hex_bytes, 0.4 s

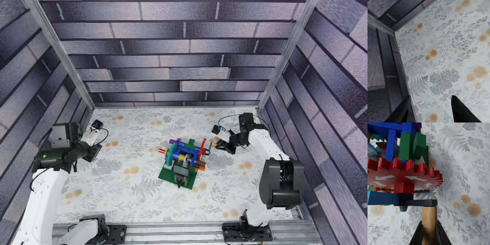R 172 752 465, -61 76 22, 35 0 94, 17. L -377 631 394, -8 74 67, 86 40 -34, 56. Camera 903, 0 78 63, 100 0 0

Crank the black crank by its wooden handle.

82D7847CD7FD80A7E7FFF8008008008008008006A5
